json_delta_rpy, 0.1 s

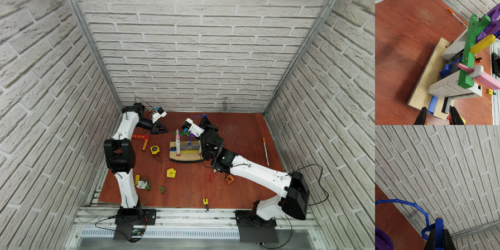R 359 -30 369, 100 3 -1, 2 -41 91, 9. L 413 177 205, 5 -84 -53, -82 -34 46, 25. Camera -107 56 915, 62 -1 -79, 1 -100 2

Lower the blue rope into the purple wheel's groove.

{"right": {"position": {"x": 0.6, "y": -5.1, "z": -2.4}, "rotation": {"roll": 0.6, "pitch": 0.1, "yaw": 0.1}, "grip": 0.00}}
